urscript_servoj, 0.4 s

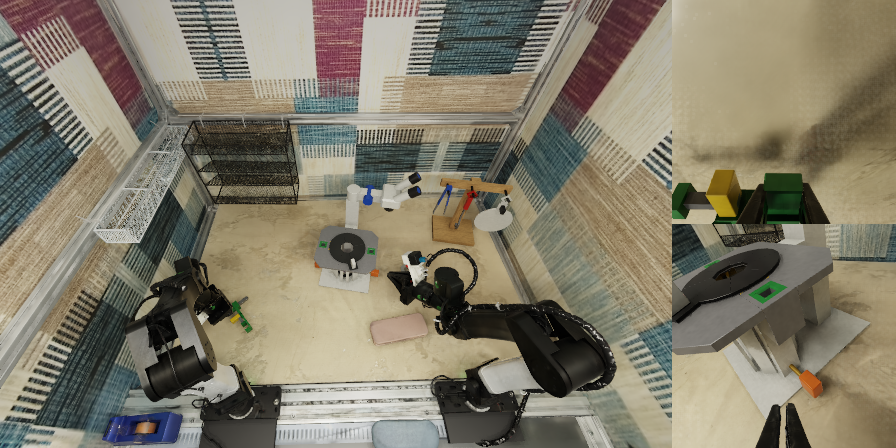R joints 20 82 16 46 -25 8, 308 -119 110, 65 68 -33, 63 -73 -27, 5. L joints 27 86 47 -46 12 -105, 240 388 49, 17 -14 -98, 74 67 3, 21. Camera -112 56 884, 63 -1 -77, -3 -100 -1
servoj([0.3448, 1.4388, 0.2860, 0.8046, -0.4328, 0.1316]) # right
rq_move(241) # right
servoj([0.4725, 1.5006, 0.8259, -0.8055, 0.2138, -1.8367]) # left
rq_move(197) # left

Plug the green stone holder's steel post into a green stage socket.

servoj([0.3510, 1.2221, 0.3132, 0.6288, -0.6384, 0.5402]) # right
rq_move(220) # right
servoj([0.3137, 1.1571, 0.7422, -0.7995, 0.2447, -1.8317]) # left
rq_move(227) # left
